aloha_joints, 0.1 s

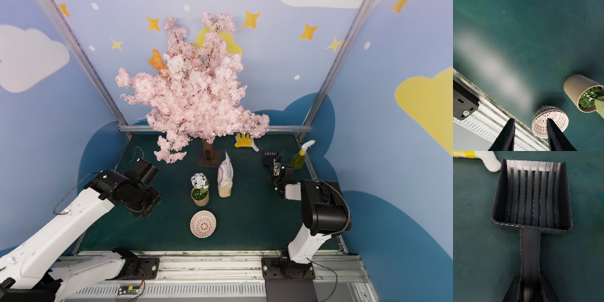R joints -4 103 38 22 -3 -3, 418 -328 23, 74 -1 -68, -1 -100 0, 22. L joints -27 69 66 -79 -1 -82, 183 216 184, 14 -5 -99, 81 -57 14, 35. Camera -45 -55 805, 63 -1 -78, 0 -100 1
[-0.475, 1.197, 1.147, -1.378, -0.017, -1.423, 0.38, -0.077, 1.799, 0.670, 0.391, -0.052, -0.052, 0.24]

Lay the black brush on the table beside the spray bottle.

[-0.475, 1.197, 1.147, -1.378, -0.017, -1.423, 0.39, -0.082, 1.786, 0.657, 0.385, -0.061, -0.061, 0.60]
